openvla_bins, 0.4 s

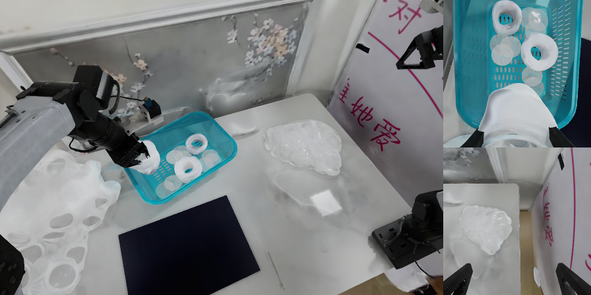R 427 -190 535, -18 10 98, 94 -27 20, 95. L -198 13 612, 31 36 88, 63 61 -47, 52. Camera 655, 0 -58 -82

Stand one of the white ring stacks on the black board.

128 128 128 128 128 128 255 129 157 106 128 128 128 128
